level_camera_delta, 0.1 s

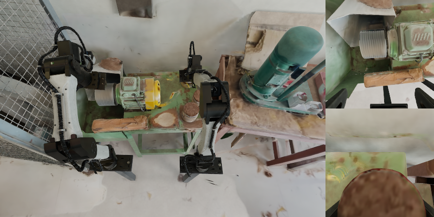R 152 825 668, -4 78 63, 100 1 6, 84. L -301 601 443, 1 91 42, 100 1 -4, 94. Camera 896, -1 88 47, 100 1 0

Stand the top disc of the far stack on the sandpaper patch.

R475460430499492500459 L500500500
